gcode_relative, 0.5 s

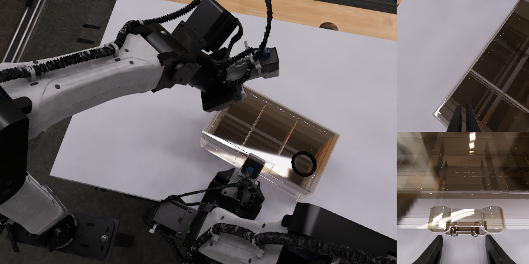R 169 -103 24, 76 -27 -59, -33 -95 0, 52. L 314 -60 119, 20 -57 -79, -95 -31 -1, 6. Camera 14 -40 709, 33 7 -94, 20 -98 0

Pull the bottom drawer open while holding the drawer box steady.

T1 G91 G1 X3.0 Y-1.1 Z-0.3 A-0.3 B-0.9 C0.0 S52.5
T2 G91 G1 X0.0 Y0.0 Z0.0 A0.0 B0.0 C0.0 S6.2
